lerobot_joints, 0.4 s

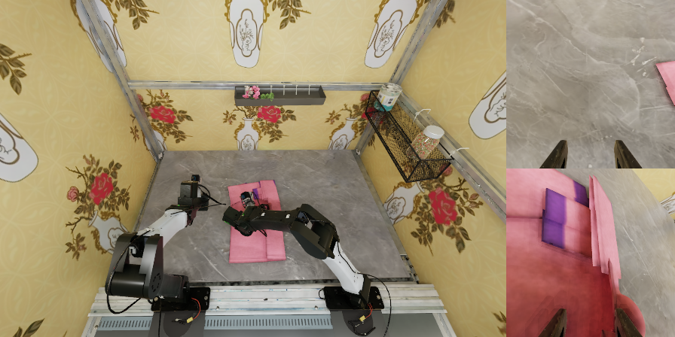R joints 61 132 94 -48 58 37, 342 4 42, 75 -39 -54, 5 -77 63, 40. L joints -6 82 40 -4 -3 -4, 372 284 83, 69 0 -72, 0 -100 -1, 39. Camera -122 50 877, 64 0 -77, -1 -100 0
{"right_j1.pos": 60.6, "right_j2.pos": 131.8, "right_j3.pos": 94.3, "right_j4.pos": -47.9, "right_j5.pos": 57.8, "right_j6.pos": 36.7, "right_grip.pos": 44, "left_j1.pos": -5.6, "left_j2.pos": 81.8, "left_j3.pos": 40.0, "left_j4.pos": -4.3, "left_j5.pos": -3.0, "left_j6.pos": -3.5, "left_grip.pos": 43}

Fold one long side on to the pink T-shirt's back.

{"right_j1.pos": 61.2, "right_j2.pos": 132.1, "right_j3.pos": 96.5, "right_j4.pos": -50.9, "right_j5.pos": 60.0, "right_j6.pos": 38.7, "right_grip.pos": 45, "left_j1.pos": -5.6, "left_j2.pos": 81.8, "left_j3.pos": 40.0, "left_j4.pos": -4.3, "left_j5.pos": -3.0, "left_j6.pos": -3.5, "left_grip.pos": 44}
